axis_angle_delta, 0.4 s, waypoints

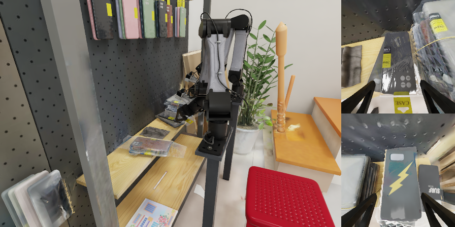R 276 -270 93, 68 -7 -73, -10 -99 0, 92. L 238 -34 52, 69 -17 -70, -25 -97 -1, 92. Camera -101 809 448, 40 -83 -39, -90 -43 -1

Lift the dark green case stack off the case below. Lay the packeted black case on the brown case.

right position: -0.9 -0.2 -1.4; rotation: 0.14 0.98 -0.17 3.2
left position: 0.6 -0.2 -1.1; rotation: 0.02 -0.09 -1.00 0.7
